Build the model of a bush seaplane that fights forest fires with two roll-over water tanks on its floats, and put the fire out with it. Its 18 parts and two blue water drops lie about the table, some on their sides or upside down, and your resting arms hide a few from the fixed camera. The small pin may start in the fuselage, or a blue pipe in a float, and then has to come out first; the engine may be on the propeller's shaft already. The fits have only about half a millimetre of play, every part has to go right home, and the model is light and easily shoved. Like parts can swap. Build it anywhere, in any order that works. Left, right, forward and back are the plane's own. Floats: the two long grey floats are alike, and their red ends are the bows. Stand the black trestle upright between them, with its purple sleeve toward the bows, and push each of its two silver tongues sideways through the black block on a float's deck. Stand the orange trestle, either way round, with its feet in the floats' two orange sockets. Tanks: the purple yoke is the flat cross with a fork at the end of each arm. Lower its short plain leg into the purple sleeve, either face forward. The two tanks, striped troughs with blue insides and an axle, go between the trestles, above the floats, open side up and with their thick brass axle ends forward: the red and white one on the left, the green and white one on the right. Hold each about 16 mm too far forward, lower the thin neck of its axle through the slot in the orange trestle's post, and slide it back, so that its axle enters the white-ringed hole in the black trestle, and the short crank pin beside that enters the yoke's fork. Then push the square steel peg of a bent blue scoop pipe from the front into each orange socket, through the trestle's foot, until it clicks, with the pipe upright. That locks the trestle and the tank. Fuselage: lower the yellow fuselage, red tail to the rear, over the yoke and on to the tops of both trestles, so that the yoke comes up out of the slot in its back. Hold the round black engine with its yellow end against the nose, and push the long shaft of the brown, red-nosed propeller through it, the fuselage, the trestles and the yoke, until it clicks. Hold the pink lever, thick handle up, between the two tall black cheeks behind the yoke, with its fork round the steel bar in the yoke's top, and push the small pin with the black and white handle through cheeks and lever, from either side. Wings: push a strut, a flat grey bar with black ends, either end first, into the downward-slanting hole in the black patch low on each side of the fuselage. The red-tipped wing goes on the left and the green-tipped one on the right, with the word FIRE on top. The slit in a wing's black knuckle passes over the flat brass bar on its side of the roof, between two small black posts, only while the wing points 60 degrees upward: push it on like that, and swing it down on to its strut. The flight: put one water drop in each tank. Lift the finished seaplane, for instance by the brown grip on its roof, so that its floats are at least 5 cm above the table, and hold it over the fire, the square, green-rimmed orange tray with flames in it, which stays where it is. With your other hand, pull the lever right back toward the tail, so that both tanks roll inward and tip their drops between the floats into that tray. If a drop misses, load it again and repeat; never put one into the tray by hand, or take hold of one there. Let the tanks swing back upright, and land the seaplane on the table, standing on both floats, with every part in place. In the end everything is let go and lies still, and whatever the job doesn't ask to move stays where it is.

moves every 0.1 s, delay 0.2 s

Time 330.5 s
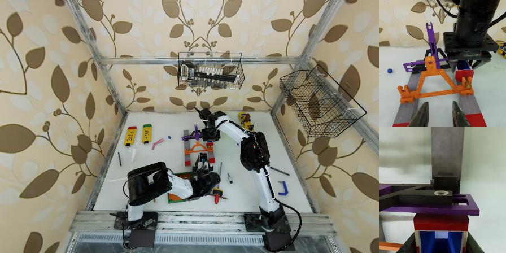C550 R528701391497599517600502505044 L513685356501516599600500499026

R502513498497500498490
R503514497497500498490
R502514497497500498490
R502514497497500498490
R502514497497500498490
R502514497497500498490
R502514497497500498490
R502514497497500498490
R502512497497500498490
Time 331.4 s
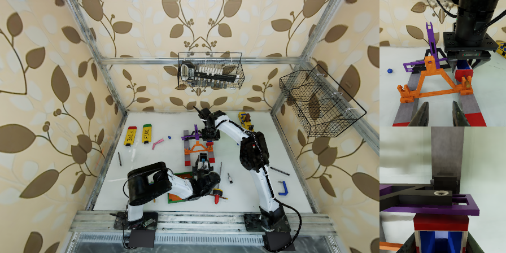C550 R528701391497599516600502504044 L513685356501516599600500499026

R501508497
R501504498
R501502498
R501502498
R500502498
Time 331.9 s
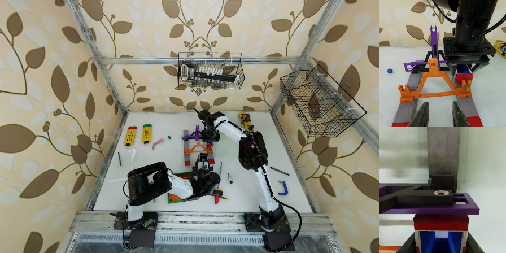C550 R528704391499599515600500504044 L513685356501516599600500499026

R500502498
R500502498
R501502498
R501502498
R501501498
R500502498
R501502498
R500502498
R500502498
R499503498
R500503499
R500503499
R500503500
R500502501
R501502502
R501502502
R500502502
R500502503
R499501503
R500501503
R500501502
hold
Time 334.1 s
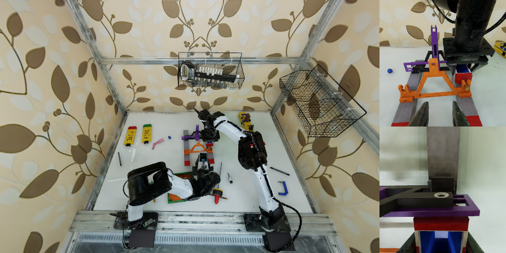C550 R528704392499599515600500504044 L513685356501516599600500499026

hold
hold
hold
hold
hold
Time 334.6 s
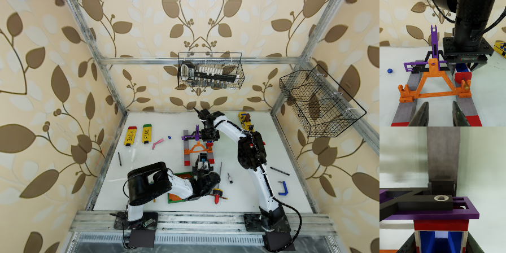C550 R528704393499599515600500504044 L513685356501516599600500499026

hold
hold
hold
R500502499
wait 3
R500501499500500499514 L500501500
R500501498500500499509 L499502500500500501500
R500499497499500499508 L498500495499500502523
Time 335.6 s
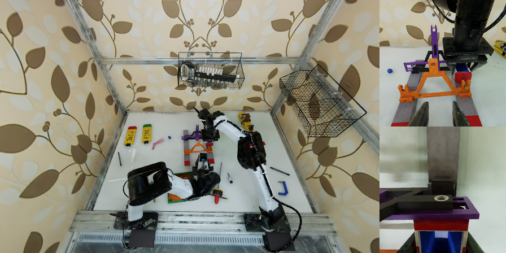C550 R528704393499599514600500504044 L513685356501516599600500499026

R500495496 L497497490498500503523
R500488493 L489495491494501505516
R499481491499499499500 L482491492490501505500
R499472490 L470496501485501506505
R500463491 L462507507479502507500
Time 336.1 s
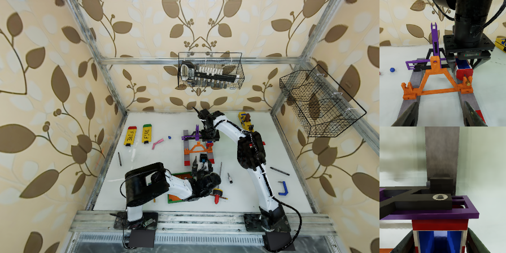C550 R528704392500599513600499504053 L512684354501519598600504499051

R500468491 L465515509481501508500
R499464489 L461522505479501507500
R498459489501500500500 L461525499477502507500
R497459490 L463522497479501505500
R496464487504500500500 L461518494479499503505
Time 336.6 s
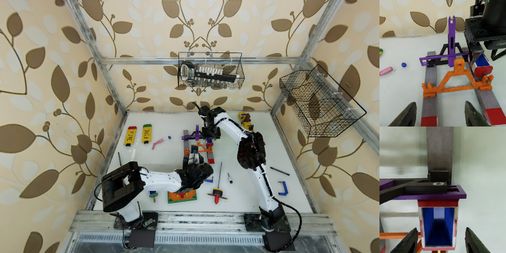C550 R529696391501599512600499504053 L500683358499537593600508498055

R497470483505501500500 L460520489478499502505
R498471483506501500500 L463520488480499502500
R499467482510501500500 L460520484479497501500
R498467482514502501500 L461520479478497501500
R499472484514502501500 L464518479480497501500
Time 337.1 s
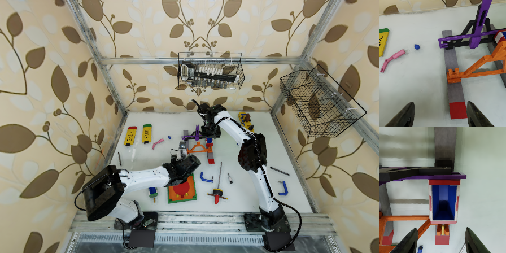C550 R527689387501599513600499505053 L486687358496557582600509499059

R498475484515502502500 L463518475479496500505
R500478484516502503500 L462519471478495499505
R502481485514502502500 L466518472480495499500
R499484487516503504500 L466516468479494498500
R497489489518503505500 L466516464478493497500
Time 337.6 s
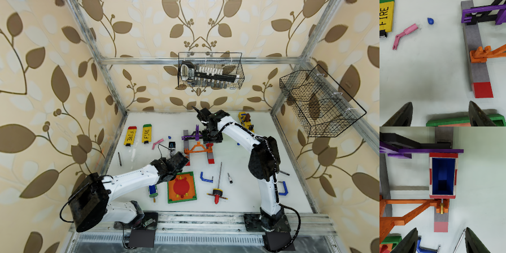C550 R529686377502598521600497506053 L472690352492573567600508502064

R498493490516503504500 L469515466480493498500
R494500493518503505500 L470514462480493497505
R491507498520503506500 L471515458478492497500
R492508498519503506500 L474513462481493497500
R492510500519503506500 L475511459480492497500
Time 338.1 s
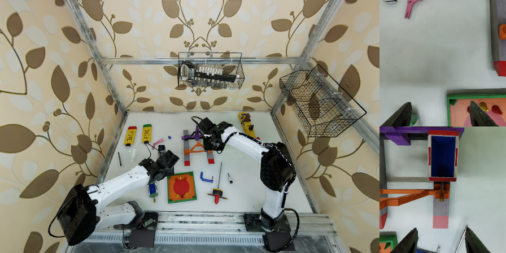C550 R529690369501595531600497506053 L462693343491586550599505509067

R491511502520503507500 L476511456480491496500
R493508502518503507500 L478510459482491496500
R494508504515503507500 L480510460483491496500
R494504508514503507500 L483510463484492496500
R495503508512503506500 L485510466485492496500
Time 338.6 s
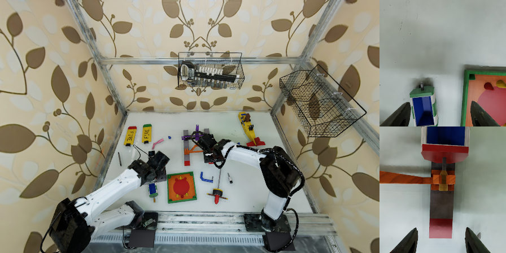C550 R529704363500591541600497506053 L453695330493595532598501520068

R495497507510503504500 L489508473488495497500
R496495508508502503500 L492512479490496498500
R498496507507502502500 L494514484492497499500
R501500505505502501500 L494516486494497499500
R503502504504502500500 L496514490495497499500
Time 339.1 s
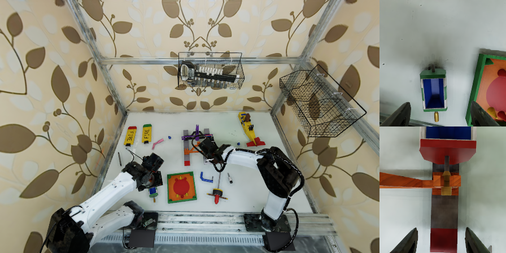C550 R528707365498589546600500505053 L449697324495597522597499526068

R504502503503502499500 L497509493497498499500
R503501501503502499500 L498508495498498499500
R503499501503502500500 L498510495
R504499501503502500500 L497511495497498500500
R503498501503502500500 L497510495497498500500
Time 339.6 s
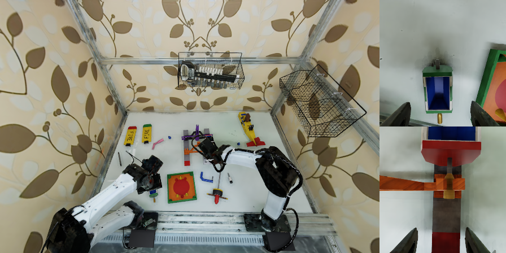C550 R528708365497588547600500505053 L448701322495598518596500527068

R503498501504502500500 L498507496
R503498501504502500500 L498505496
R503498501503502500500 L498504496
R503497501503502500500 L498504495
R503497502503502500500 L498504495
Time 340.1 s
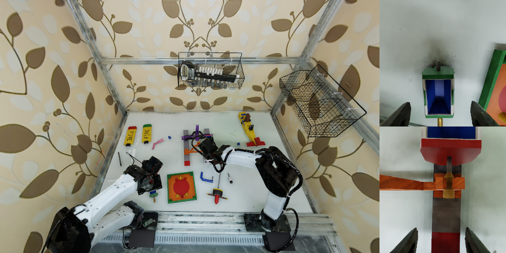C550 R528708365497588547600500505053 L448703322495598518596500528068

R503497502503502500500 L498504494
R503497502504502500500 L497504494
R503497502504502500500 L497504494
R503497502503502500500 L497504494
R503497501503502499500 L497504494
R503497501503502499500 L498504494
R503497501503502499500 L498503495
R503497501503502499500 L499502496
R503497501503502499500 L498502496
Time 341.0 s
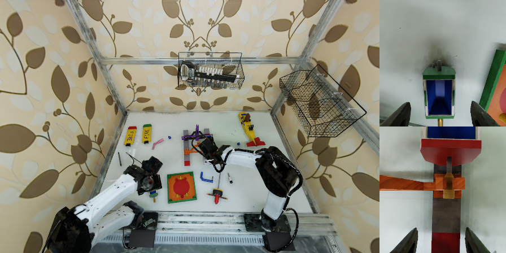C550 R528708365497588547600500505053 L448703321495598517596500528068

R503498501503502500500 L498501496
R503498501 L498501496
R501498501 L499501497
R499496502 L499501497
R499495502 L499501497
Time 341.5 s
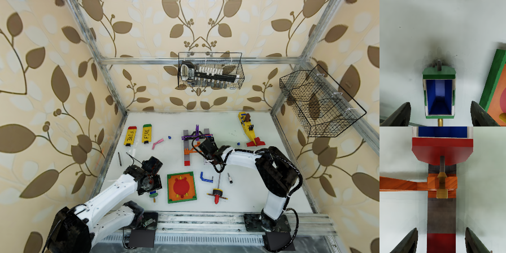C550 R529709365499588548600499504053 L448704321495598517596500528068

R499496501 L499501497
R499496501 L498501497
R499496501 L498501497
R499496501 L499501497
R499496501 L499501497
R499496501 L499501497
R499495501 L499501498
R499495501 L499501498
R499495501 L499501498
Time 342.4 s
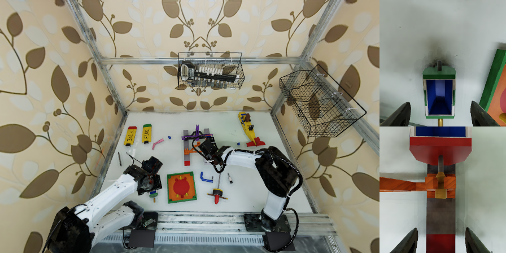C550 R529709366499587549600499503053 L448704321495598517596500529068

R499497503 L500504499500500500500
R499498505 L501508500501500500500
R498502508 L502514501
R498505508 L503515503
R498507509 L503514505
R498510508 L503511505503500499500
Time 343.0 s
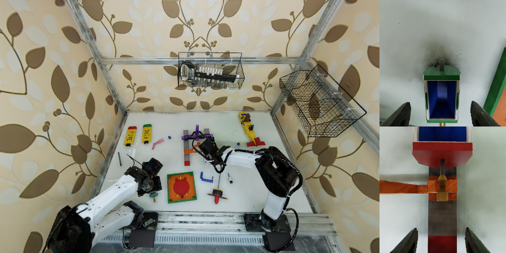C550 R529709366498587550600500503053 L447707320494599515596501529068

R498512507 L503509505503500499500
R498510507 L502508505
R498509506 L501508504
R498509505 L500508503
R498510504 L500507501501500500500
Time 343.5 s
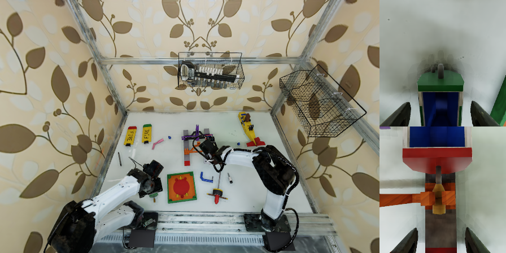C550 R529711369499586550600501501053 L447712320495599516596501529068

R498509503 L500504502
R499508502 L500502502
R499507501498498499500 L500501502
R499507500498498499500
R499507500498498499500
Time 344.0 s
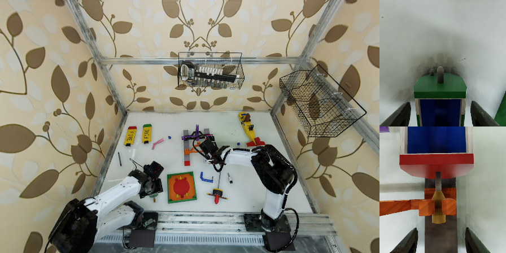C550 R529712370498586551600501501053 L447714320495599516596500529068

R499507500498498499500
R499507500498498499500
R499507500498498499500
R499506500498498499500
R498504500
R497501501
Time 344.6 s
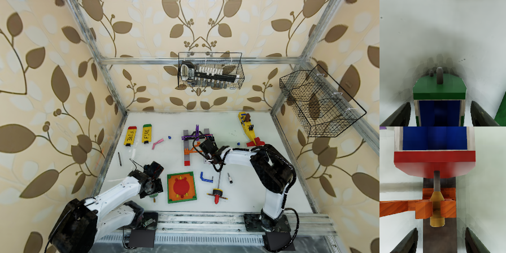C550 R529713370499586550600500502053 L448714320495598517596500529068

R496499501
R496499501
R496499501
R496499501
R496499501
R497499501
R497498501
R497498501
R497498501
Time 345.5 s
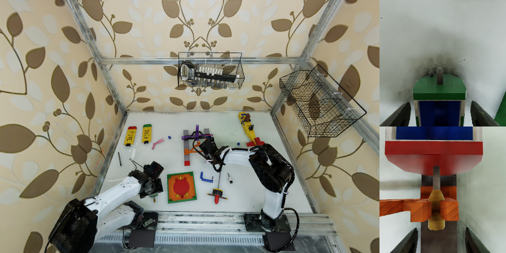C550 R530714369499587549600499503053 L447714321495598517596500529068

R498498502500500501460 L500500500500500501460
R498497502500500501460 L500500500500500501460
R498498502500500501466 L500500500500500500460
R498497502500500501466 L500500500500500500460
R498498502500500501466 L501500500499500500460
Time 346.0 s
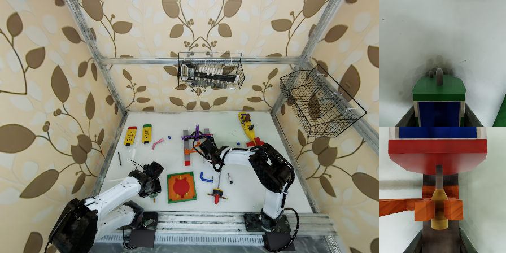C550 R529714369499587549600500503034 L447714321494598517596501529044

R498498502 L501500500499500500460
R498498501
R498497502
R498498501
R498498501
R498498501
R498498502
R498498502
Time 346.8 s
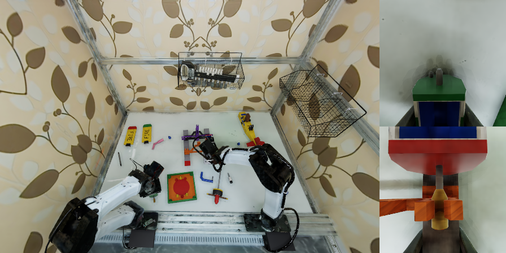C550 R529714369499587549600500503034 L447714321494598516596501529044

R498498501
R498498501
R498498501
R498498501
R498498501
R498498501
R498498499 L499496498
R497498496 L498493496499500501490
R497498492501502500490 L498483495
R498498489501503500490 L498473496499500501490
R498498486501504500490 L500466500
R501499485500504500490 L500468500
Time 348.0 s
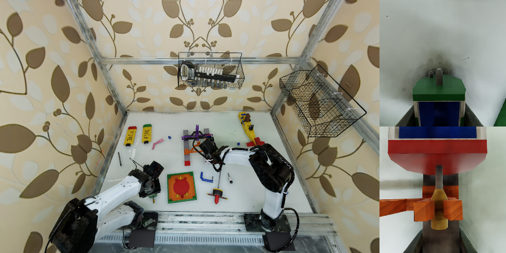C550 R529714369499587549600500502034 L447712320493599515596502529044

R503498486500504499490 L498474497
R506499488500503499490 L497483495
R507499486500503498490 L498485496500500500490
R507499485500503498490 L500485498
R507499483500503498490 L502483501
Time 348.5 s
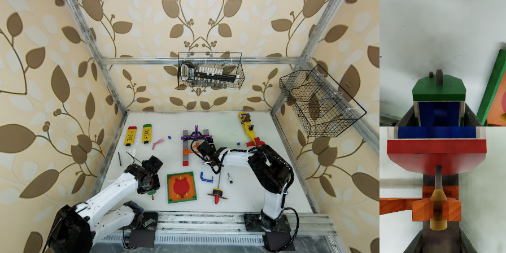C550 R527714367499587549600502500034 L447703321493599515596502529044

R508498485500503498490 L502486502
R508498484500503498490 L502490501502500498490
R508499483500503498490 L501494500
R508499483500503498490 L502494500
R508499483500503498490 L502494501
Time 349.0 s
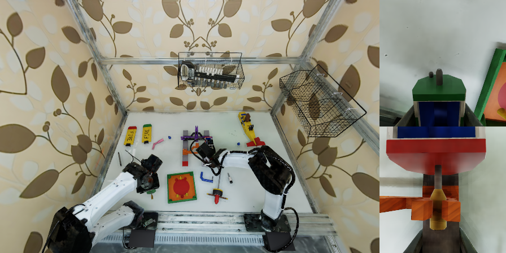C550 R527714365499587550600502498034 L447700321493599515596502530044

R508499484500503498490 L502494501
R508498486500502498490 L502494500
R509498488500502498490 L502494501
R509498490500502498490 L502495501
R509498491500502498490 L502494501
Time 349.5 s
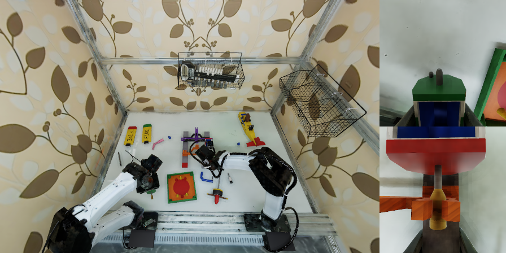C550 R526714362500587550600502497034 L447700321493599515596502529044

R509498491500502498490 L502494501
R509498491500502497490 L502494501
R509498491500502497490 L502494501
R508498493 L502494501
R507498495 L502495501
R507498495 L501496501
R507498496
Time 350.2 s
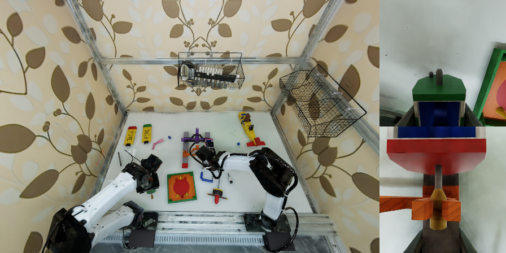C550 R527714361501587549600502496034 L447699321494599516596501529044

R507498497
R506498497
R506498498
R506498498
R506498498
R506498498
R506498498
R506498498
R505498498
R503499500
R502499501
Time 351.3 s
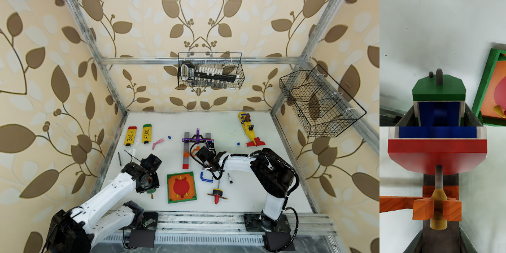C550 R528714360502587549600500496034 L448699321495598517596500529044

R501499502
R501499502
R501499502
R501499502
R501499502
R501499502
R500499502
R500499502
R500499502
R500499501500500500522
R501499501500500500522
R501497499500500500520 L504496504500502500490
R501496497 L507492509500503500490
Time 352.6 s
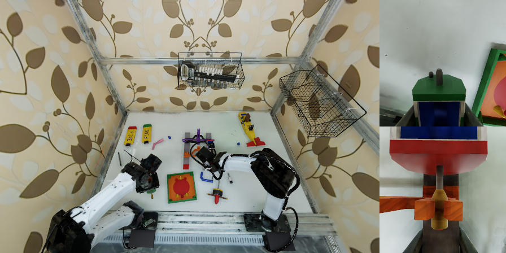C550 R528714360503587549600499495044 L448699321495598517596500530044

R501492492 L514485519500505500490
R501490489498500500500 L519482525499507500490
R500491488 L518484523499507500490
R499488487 L519485524499507500490
R499486486 L520486525498507500490
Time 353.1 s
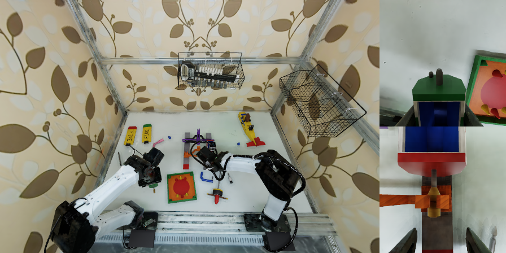C550 R529710359503586551600499494054 L451693328496598517596500527044

R498482486 L523485528498507500490
R492479489501498501500 L525487531499508500490
R487479493503497502500 L525489530499508500490
R484479496505496503500 L525491530498508501490
R479482501509495504500 L526494530498508501490
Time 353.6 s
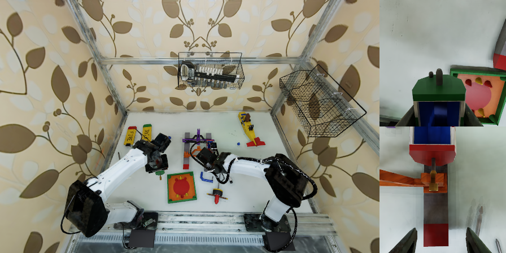C550 R530704354504586551600498495054 L460685341498598518598498520044

R475485505512493504500 L527496531498508500490
R472488508513492505500 L527498530498508500490
R471492509514491505500 L527501530498508500490
R470493510515490504500 L528503530498509501490
R469494510516489504500 L528505529498509501490
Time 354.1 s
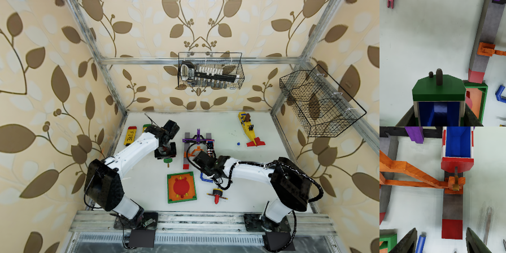C550 R523698353498579561600502501054 L470681355500598518599498513044

R468494510516489504500 L529508530498509501490
R468496510516489503500 L529511530498508500490
R468498510516489503500 L529513530498508500490
R467500509516489502500 L529516528498508500490
R469501508515489502500 L527518524498508500490
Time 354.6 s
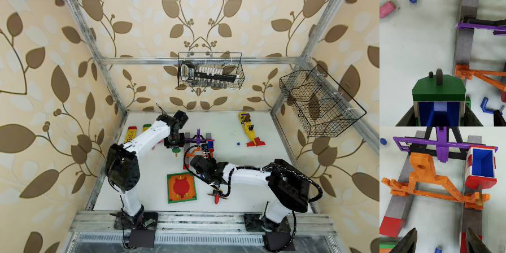C550 R514695356487565575599504514054 L481682371502598518600497504044

R471499508514490503500 L524518519498507500490
R474498507512491503500 L520517514498506500490
R476499506511492502500 L516517510498505501490
R477500504510492502500 L514518507498504501490
R479503503508492501500 L512518504498503501490
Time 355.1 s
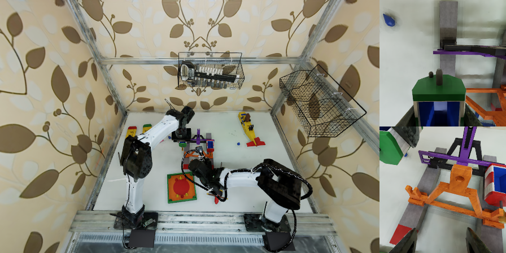C550 R507695358479553582597503523054 L489686381504598518600497498044

R481504502507493501500 L511518503498503500490
R482504502506493501500 L511516504
R484504501505494501500 L511514504
R486507500504494500500 L510515503
R487509499503494499500 L508516501
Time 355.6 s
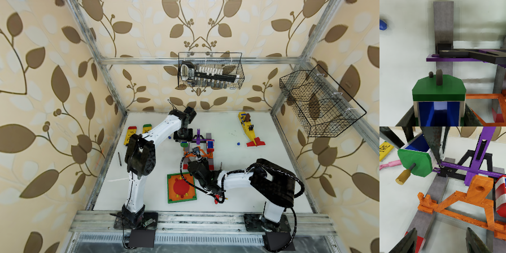C550 R503695359475546585596502528054 L490689382503599516600497496044

R488511499502494498500 L507517500
R489510498502495499500 L506517498
R490509499501496499500 L505516496498502502490
R491508498501496500500 L505515496498502502490
R491508499500496499500 L505515496498502502490
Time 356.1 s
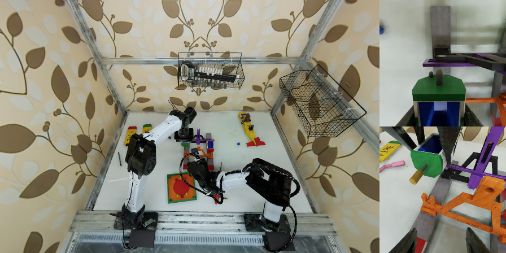C550 R502696359473544586595500530054 L491690383504598518600496496044

R491508499500496500500 L504515496498501502490
R492508499500496499500 L504515497498501502490
R492508499500496499500 L504515497498501502490
R492508499500496499500 L504515497498501502490
R491508499500496500500 L504515497
R492508499500496500500 L504515497
R492507498500496500500 L503513497
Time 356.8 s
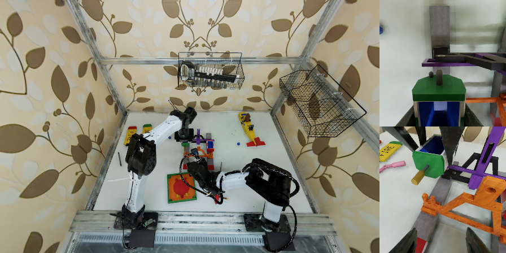C550 R502696359473543586595500530054 L491690383504598518600496496044

R493505498500497500500 L501509498
R493505498499497500500 L499504499
R493505498499497500500
R494505498499497500500
R494505498499497500500
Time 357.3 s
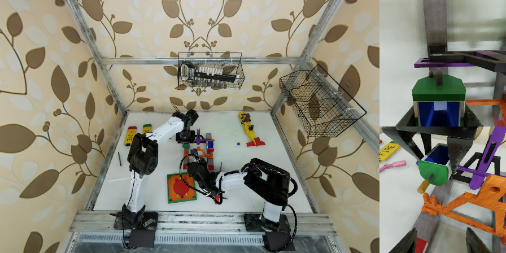C550 R501696359473543586595500530054 L493693382504599516600497495044

R493505498499497500500
R494505498499497500500
R493505498499497500500
R494505498499497500500
R494505498499497500500
R494505498499497500500
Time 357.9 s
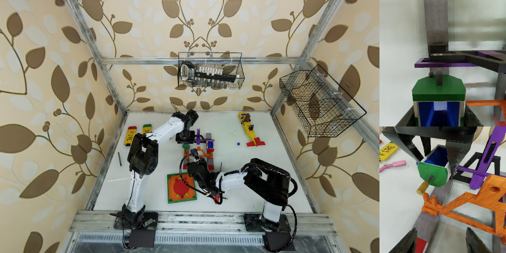C550 R501696359473543586595500530054 L492694382503599516600498495044

R494505498499497500500
R493505498499497500500 L500501499
R494505499499497500500 L500503498501498500490
R494504499 L500505496501497501490
R494501499 L502504496502497501490
R494501499 L503501497503498500490
R494501499 L503500498503498500490
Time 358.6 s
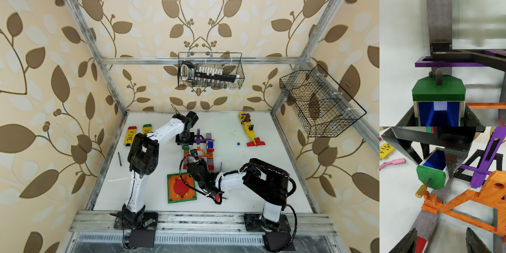C550 R501697359473544586595499531054 L492697381500599515600500496044

R495501499 L501499499503498500490
R494501499 L501497500
R494501499 L501495500
R494501499 L502492501
R494501499 L502489501
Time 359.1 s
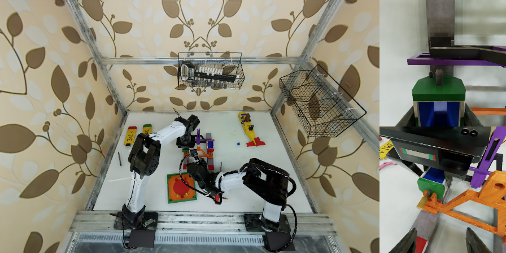C550 R501697359473544586595499531054 L491701379498599515600502497044

R494501499 L502488501
R495500499 L502488501
R496499500 L502488501
R497498501 L502488501
R498498501 L502488501
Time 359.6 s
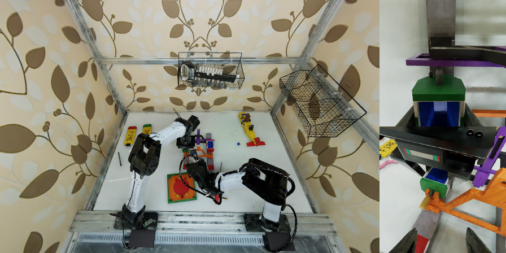C550 R500698358471544585595499532054 L492701379498599515600502497044

R498498501 L502488501
R499498501 L502489501
R499498501 L501491501
R499498501 L500494501
R499498501 L500498500
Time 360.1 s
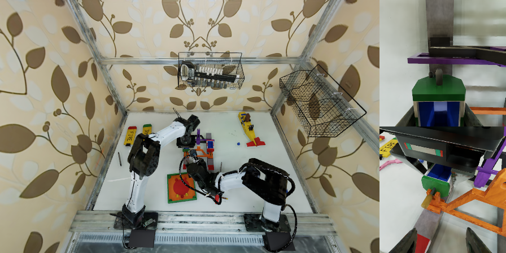C550 R500698358471544585594499533054 L492699379499599517600501498044

R499498501
R499498501
R499498501
R499498501
R499498501 L500500501
R499498501 L500501501
R499498501 L500504501
L501506501
L501509501
L500512501
L500514500
L500515500
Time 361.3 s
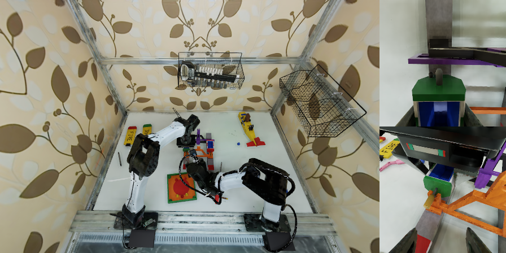C550 R500698358470544585594500533055 L492700379500598518600501498044

L500513500
L500512500
L500510500
L501509500
L501507500
